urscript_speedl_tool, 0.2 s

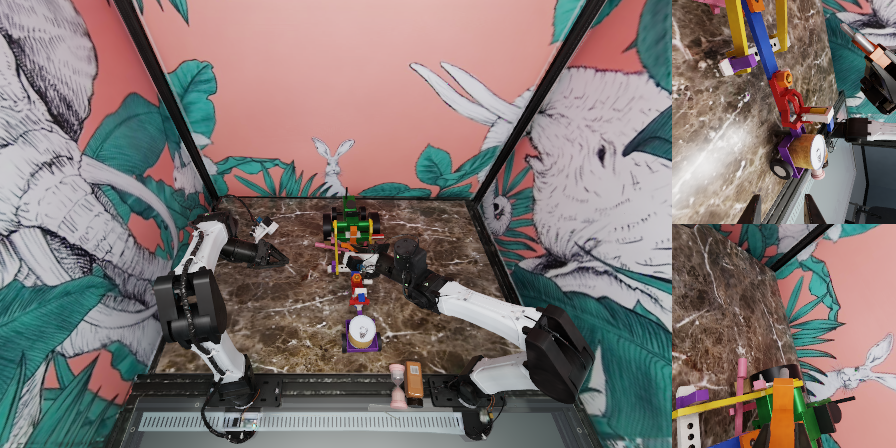R 63 652 443, -73 26 63, 25 -76 60, 12. L -141 681 415, 87 50 3, 49 -83 -29, 23. Camera 880, 1 77 63, 100 -2 0

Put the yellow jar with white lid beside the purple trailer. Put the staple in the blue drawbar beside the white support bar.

speedl(in_tool([-0.038, 0.004, 0.026, 0.55, -0.42, 0.14]), a=5) # right
rq_move(255) # right
speedl(in_tool([-0.051, -0.053, -0.017, 0.19, 0.21, 0.67]), a=5) # left
rq_move(192) # left
